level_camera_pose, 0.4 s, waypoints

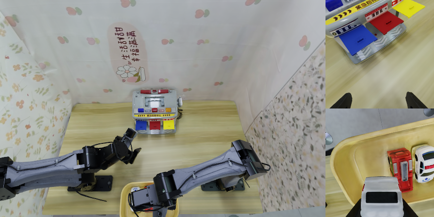R -5 780 79, -6 100 -2, -99 -6 15, 43. L -135 781 308, 45 65 62, 80 2 -60, 75. Camera 898, 0 84 55, 100 0 0
R499695270494600498401494515043 L466695327545565562580502440075

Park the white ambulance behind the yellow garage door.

R512692291500600500457500590000 L467693329548559565581500441075
